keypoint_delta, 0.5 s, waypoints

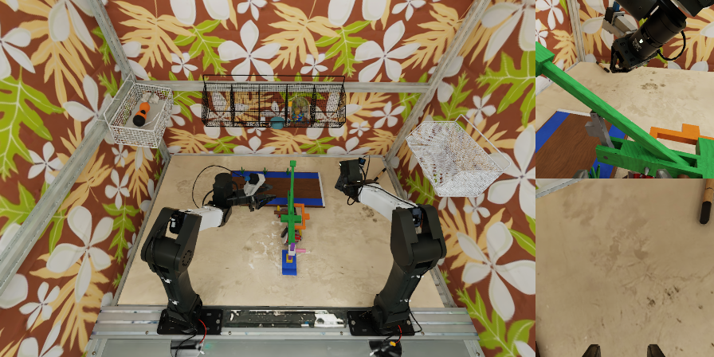R 353 769 600, 31 69 65, 88 4 -47, 28. L 19 692 497, 96 10 26, 26 3 -97, 42. Camera 874, 1 78 63, 100 -1 0

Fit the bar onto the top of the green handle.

R559532540543471511542469491 L505497517502467493502500499
